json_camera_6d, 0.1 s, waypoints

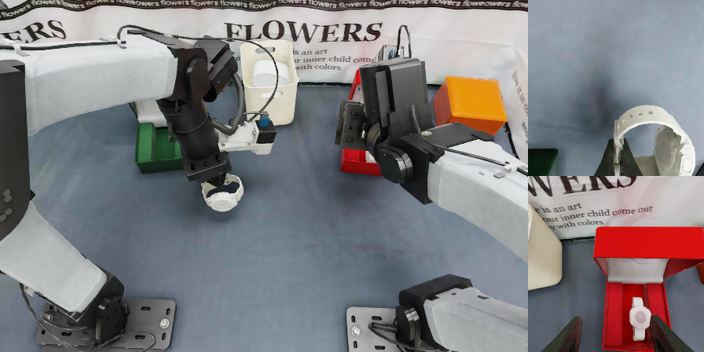R 170 -95 614, 7 -33 94, 99 10 -3, 63. L -79 5 631, 18 59 79, 26 74 -62, 6. Camera 607, -1 -51 -86
{"right": {"position": [0.170, -0.095, 0.614], "rotation": [0.083, -0.939, -0.335, 0.994, 0.100, -0.034], "gripper": 0.063}, "left": {"position": [-0.079, 0.005, 0.631], "rotation": [0.948, -0.318, 0.022, 0.263, 0.742, -0.617], "gripper": 0.006}}

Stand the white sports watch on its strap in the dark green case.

{"right": {"position": [0.115, -0.083, 0.589], "rotation": [0.158, -0.893, -0.421, 0.987, 0.147, 0.059], "gripper": 0.064}, "left": {"position": [-0.078, -0.025, 0.608], "rotation": [0.849, -0.525, -0.069, 0.344, 0.646, -0.681], "gripper": 0.002}}
